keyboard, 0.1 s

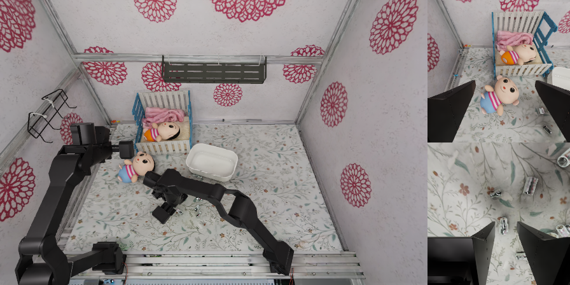R -163 833 330, -5 100 4, 59 0 81, 31. L -372 593 471, 1 63 77, 100 -1 0, 86. Camera 881, 0 77 63, 100 0 0

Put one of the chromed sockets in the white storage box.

R> x1
